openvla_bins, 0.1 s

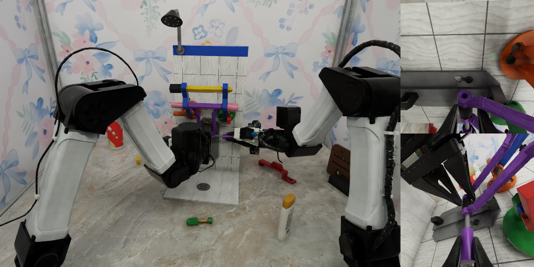R 98 11 800, -92 -4 40, 9 -99 11, 14. L 14 9 800, 23 -37 90, 2 -92 -39, 22. Camera 484, 1 -92 -40

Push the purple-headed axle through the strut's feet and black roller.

128 128 128 128 129 128 0 128 128 128 128 128 128 59
